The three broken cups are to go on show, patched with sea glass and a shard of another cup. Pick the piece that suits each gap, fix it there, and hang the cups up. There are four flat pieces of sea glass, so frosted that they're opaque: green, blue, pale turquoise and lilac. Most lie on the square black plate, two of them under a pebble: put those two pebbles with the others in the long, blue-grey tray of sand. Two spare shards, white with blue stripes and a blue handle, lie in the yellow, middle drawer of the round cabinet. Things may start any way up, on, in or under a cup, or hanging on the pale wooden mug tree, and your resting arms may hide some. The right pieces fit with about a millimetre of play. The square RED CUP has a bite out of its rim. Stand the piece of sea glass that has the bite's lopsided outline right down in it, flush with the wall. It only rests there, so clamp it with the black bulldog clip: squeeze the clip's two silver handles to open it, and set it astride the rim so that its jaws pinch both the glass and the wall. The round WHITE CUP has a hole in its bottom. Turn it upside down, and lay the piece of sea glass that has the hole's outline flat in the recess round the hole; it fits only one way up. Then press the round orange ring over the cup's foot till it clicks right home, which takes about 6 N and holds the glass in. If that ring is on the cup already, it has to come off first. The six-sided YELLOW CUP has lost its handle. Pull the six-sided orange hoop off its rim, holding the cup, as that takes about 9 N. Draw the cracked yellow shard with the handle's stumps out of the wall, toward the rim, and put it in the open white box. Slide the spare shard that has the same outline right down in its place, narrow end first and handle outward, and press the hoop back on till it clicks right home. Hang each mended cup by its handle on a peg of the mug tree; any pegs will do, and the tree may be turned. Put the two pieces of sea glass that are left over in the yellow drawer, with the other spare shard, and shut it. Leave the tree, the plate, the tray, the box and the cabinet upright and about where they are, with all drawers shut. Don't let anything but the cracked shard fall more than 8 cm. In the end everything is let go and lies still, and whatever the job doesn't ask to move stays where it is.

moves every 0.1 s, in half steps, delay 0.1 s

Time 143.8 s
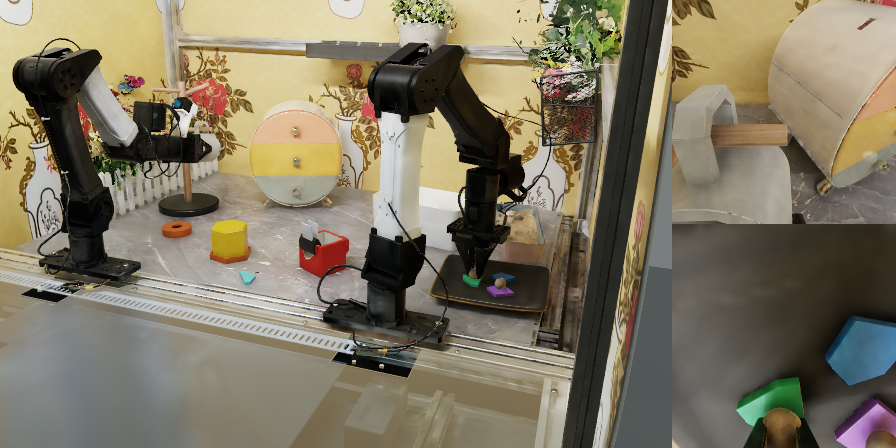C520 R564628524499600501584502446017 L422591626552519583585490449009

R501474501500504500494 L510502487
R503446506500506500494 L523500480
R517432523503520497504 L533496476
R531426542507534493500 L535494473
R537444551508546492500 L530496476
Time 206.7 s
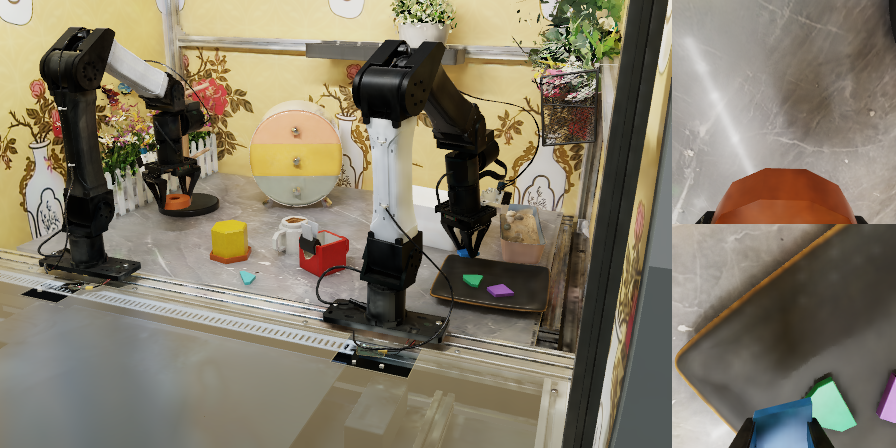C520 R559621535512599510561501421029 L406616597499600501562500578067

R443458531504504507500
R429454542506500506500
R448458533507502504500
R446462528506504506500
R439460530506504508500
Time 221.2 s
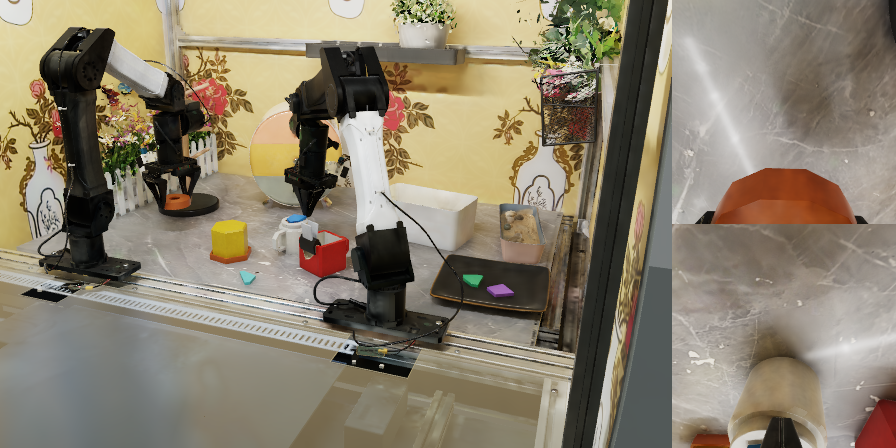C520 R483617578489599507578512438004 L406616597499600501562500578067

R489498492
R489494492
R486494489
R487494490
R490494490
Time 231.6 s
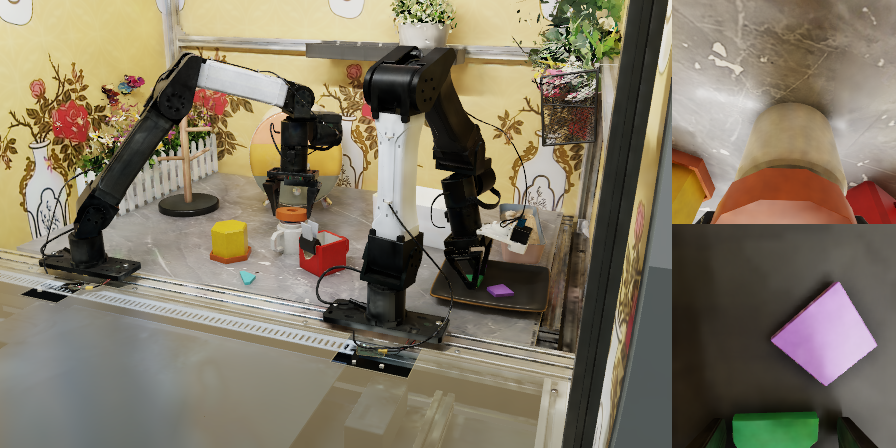C520 R566631524523597489459499409064 L476615573496599490599502486067

R499506501 L501492501
R497506500 L500502503
R497506500 L499514501
R497504500500500503473 L499520501
R497504500500500503472 L500520500
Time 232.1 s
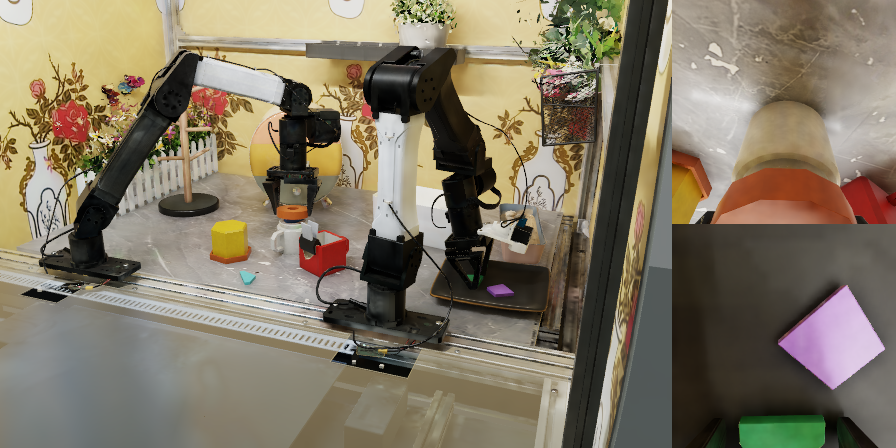C520 R566631524524597490459501409052 L476615573498599490599500486067

R494504497500500503485 L500514497
R494504494499500504494 L500510492
R494504494499500504494 L499504493
R494504494499500504494 L500500494
R494504494499500504504 L501498496
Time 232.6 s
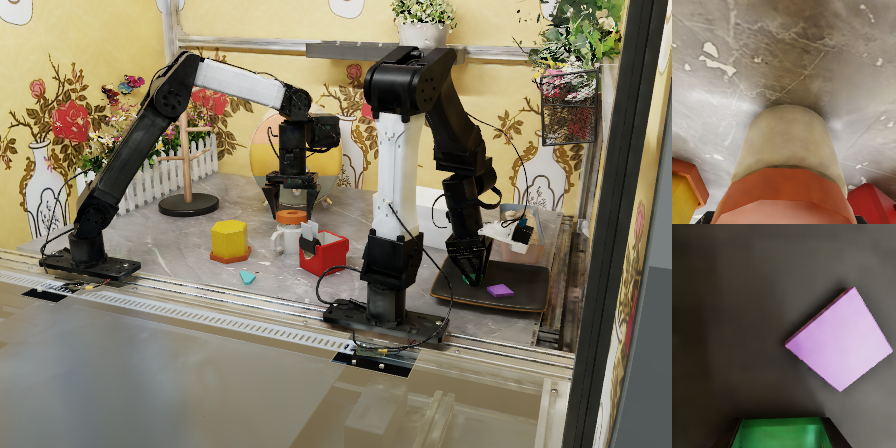C520 R566631524524597490459501409043 L476617572499599490599500486067

R493504496
R494482494 L501502496507498501490
R493462496 L500504497514498500490
R494442494 L500506497520498497490
R496424501 L499504501523498497490
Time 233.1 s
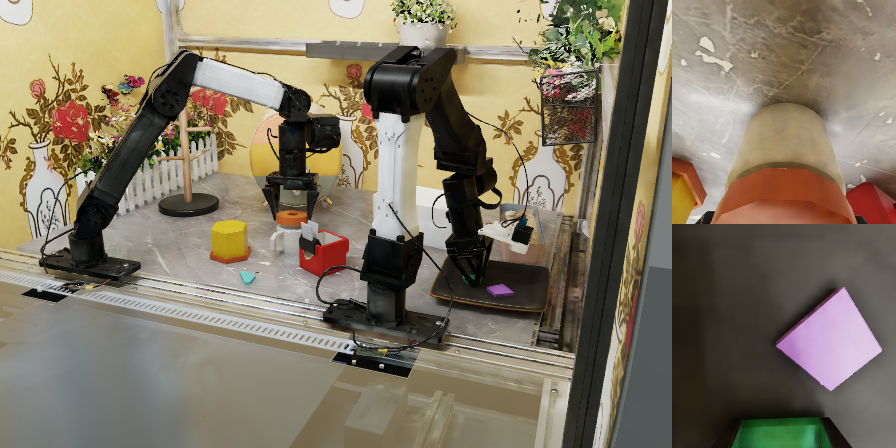C520 R565630523522597487459497409043 L476617571499600493599500485067

R500432508 L501504507518498499490
R499436507 L503508511514498500490
R496444501 L503512514508496500490
R497442506 L501514513507496501490
R500446508 L503512511506498500490
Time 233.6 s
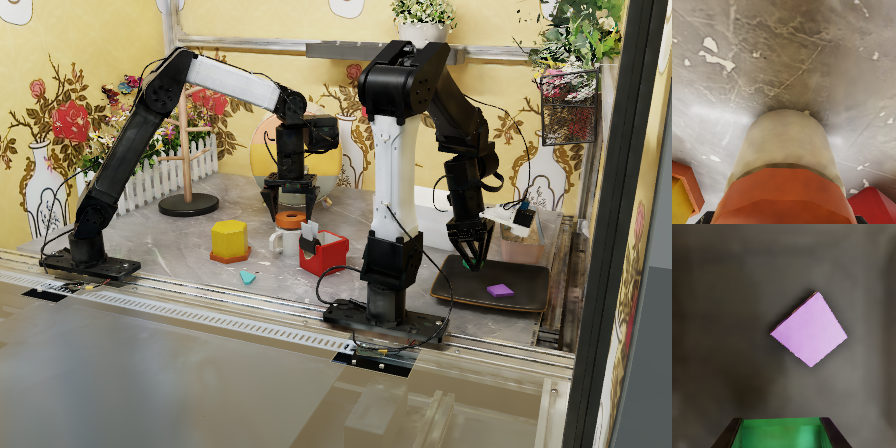C520 R566621523522597487459497409043 L475618570500600499599500485067

R500458508506500497500 L501518513506498500490
R499468507 L501524513507498501490
R499472507506500497500 L501524513507498501490
R501472510508500497500 L501530513506498503490
R503472511508500497500 L501534513506498503490
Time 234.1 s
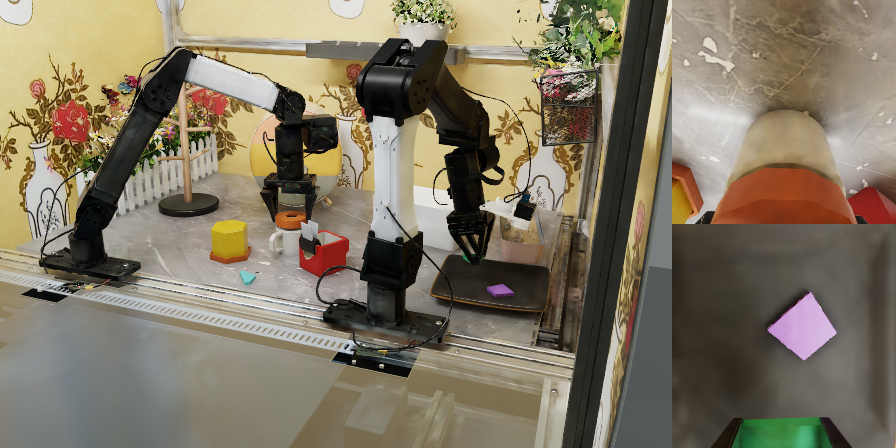C520 R565619522521597486459496409043 L475618570501600499599499485067

R503472511508500497500 L501540513506498503490
R503478511506500497500 L500544511504498504490
R501488507 L500540511504498504490
R499496504 L500534511504498504490
L499534510503498506490
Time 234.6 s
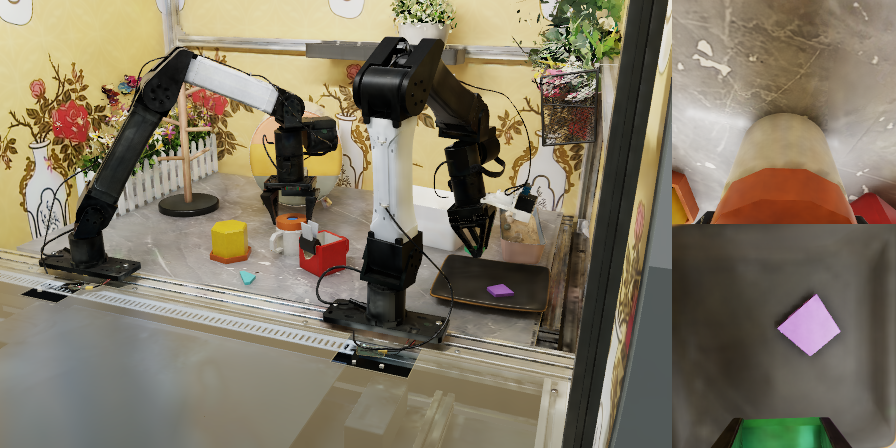C520 R566616523523597489459499409043 L476619571502600500599498486067

L499534510503498506490
L499534510503498506490
L499534510503498506490
L499534510503498506490
L499534510503498506490
L499534510503498506490
L499534510503500506490
L499546510503500506490
L499560510503500506490
L499560510503500506490
L499558510503498506490
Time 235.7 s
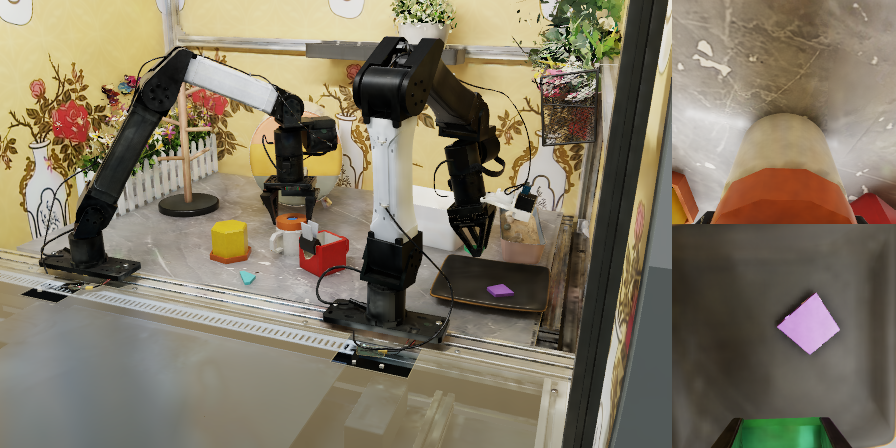C520 R566616524523597489459499409043 L476619571503600500599497486067

L499558510504498507490
L499558510503498508490
L500528506503500508490
L500498503501500507490
L500488503501500507490
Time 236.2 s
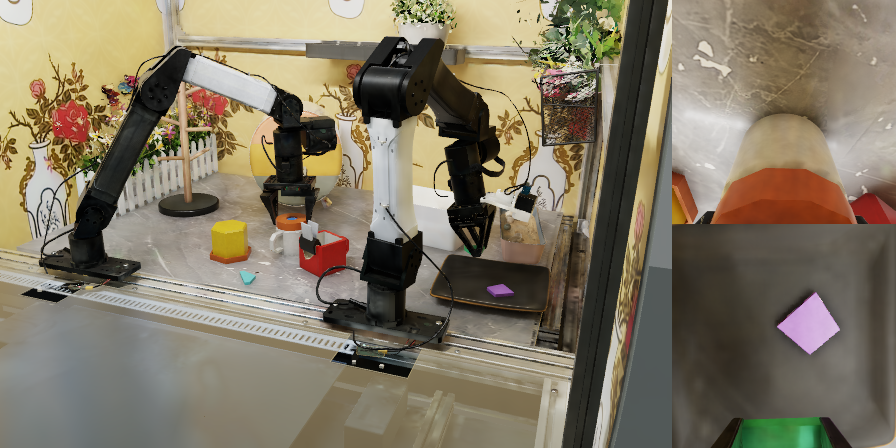C520 R566616524522597489459499409043 L476619571503600501599497486067

L501478504503500506490
L500480503
L499488501503500506490
L496494501501498507490
L497496503
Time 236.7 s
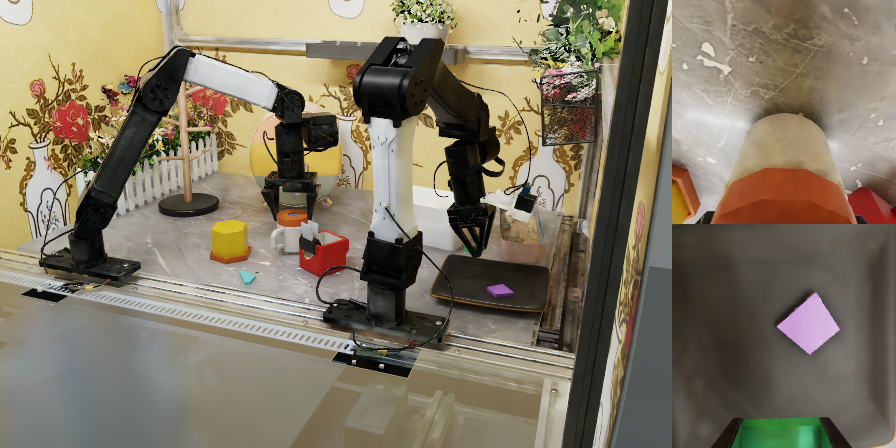C520 R566616524522597489459499409043 L476617571502600501599498486067

L500496503
L500500503
hold
L497502503
hold
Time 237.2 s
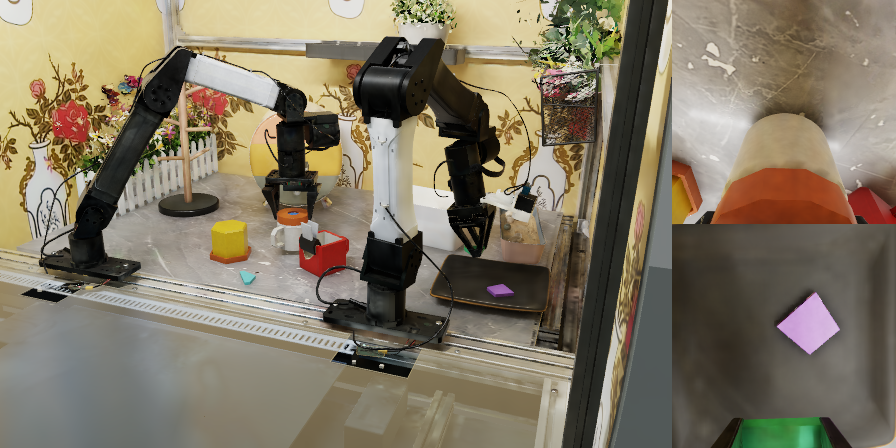C520 R566616524522597489459499409043 L476617571500600502599501487067

hold
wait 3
L503506500
L501512501
L501516501
L501520501
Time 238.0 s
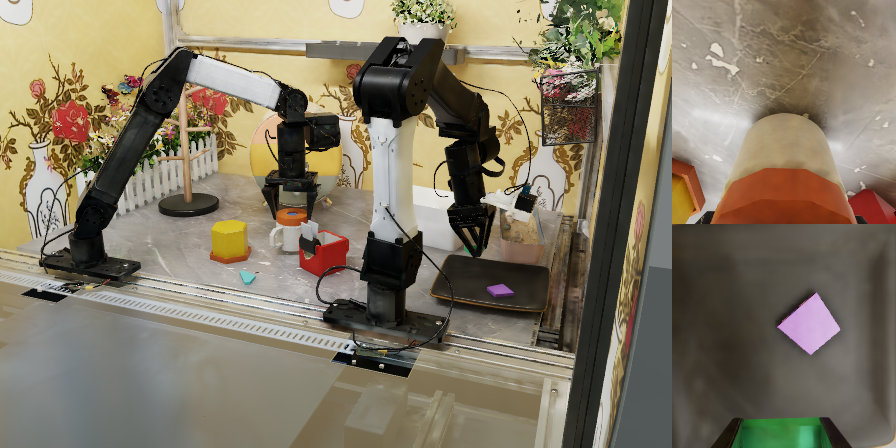C520 R566616524522597489459499409043 L476617571499600502599501487067

L500520500
L499518499
L496516499500500500527
L496514499500500500527
L496514499500500500518
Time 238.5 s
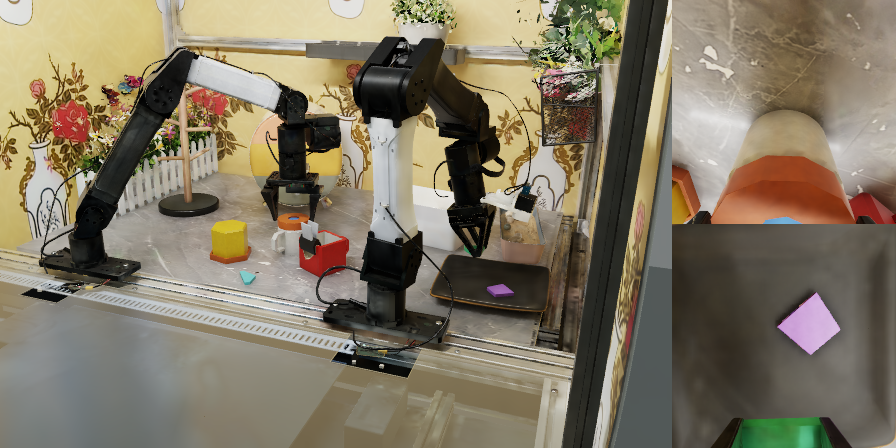C520 R566616524522597489459499409043 L476618571500600502599500487093

L496512499
L496508499
hold
L500506500511502497500
L501508501523500494500
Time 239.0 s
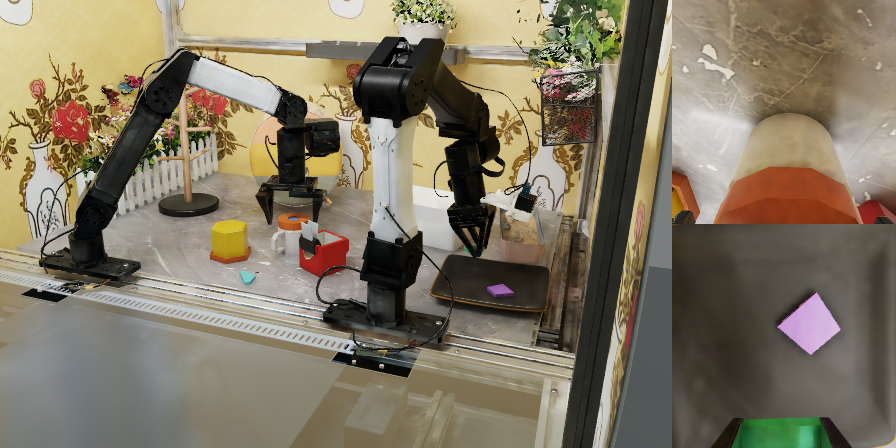C520 R566616524522597489459499409043 L476621571499600503599501487093

L503506503533500493500
L510496507540500489500
L518488516544500484500
L517490520544498484500
L516492521544498484500
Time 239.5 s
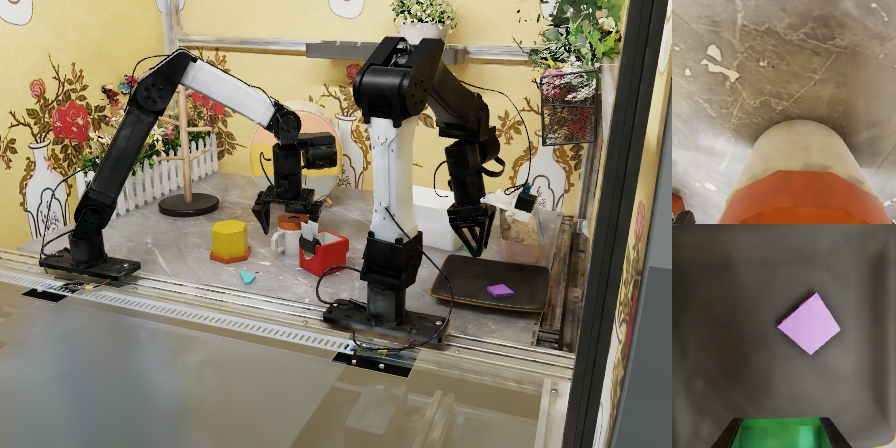C520 R566616524522597489459499409043 L474626569500597523599504484093

L516492521544498484500
L514490520544498484500
L517488520545498483500
L517482520535496484500
L517480517524496487500
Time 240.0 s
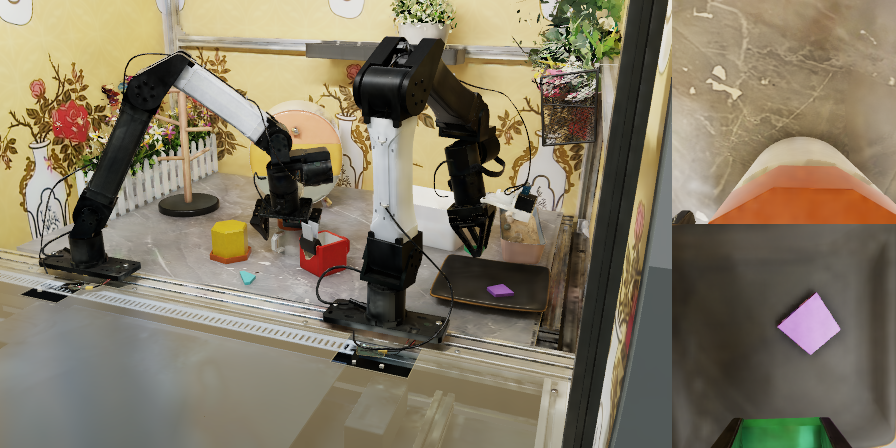C520 R566616524522597489459499409043 L474628571504589545599503485093

L513480513513498490500
L507484510508498494500
L504486507504500496500
L503486506
L504486504
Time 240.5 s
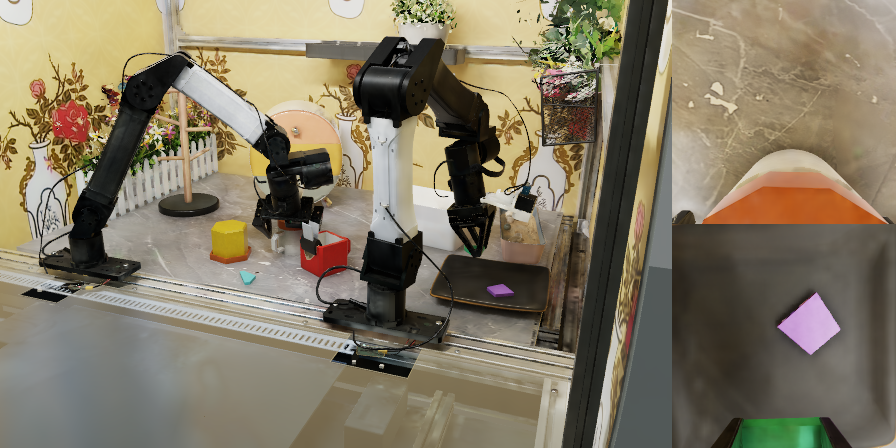C520 R566616524522597489459499409043 L475627572506587549599502486093

L503488503
L501492501
hold
hold
hold
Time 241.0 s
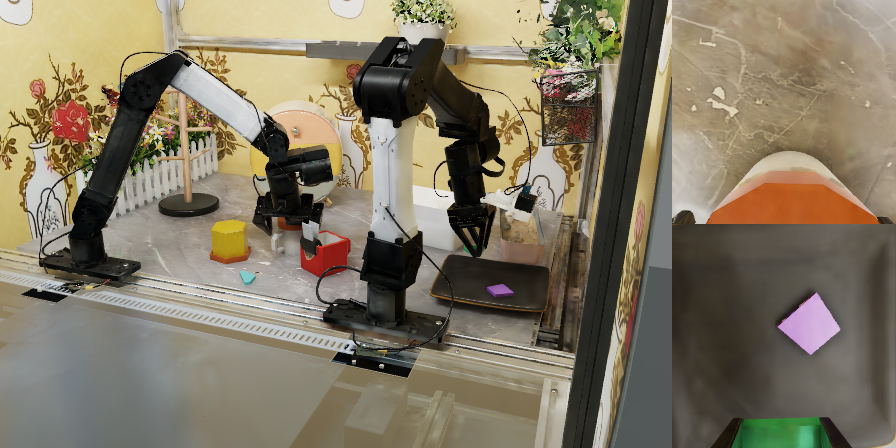C520 R566616524522597489459499409043 L476626572507586550599500486093

L500500500500500500464
L500500500500500500464
L500500500500500500481
L500500500500500500489
L500500500500500500489
